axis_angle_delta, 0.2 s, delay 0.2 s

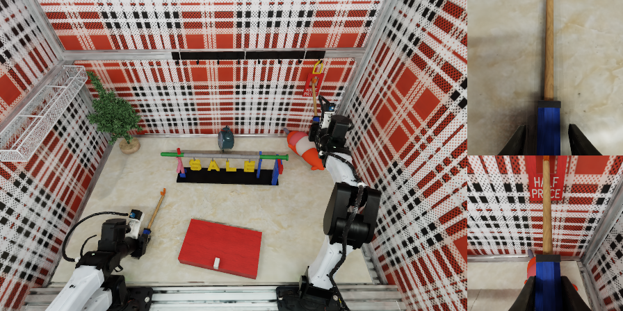R 566 -405 262, 96 -2 -29, -2 -100 0, 24. L 200 278 27, 59 -12 -80, -19 -98 0, 45. Camera -124 -61 882, 65 -1 -76, -1 -100 0

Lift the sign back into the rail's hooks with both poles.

right rotation: 0.00 0.94 0.35 0.1; gripper: 0.0
left position: 0.5 -0.1 -0.6; rotation: -0.14 -0.82 -0.55 2.0; gripper: 4.5
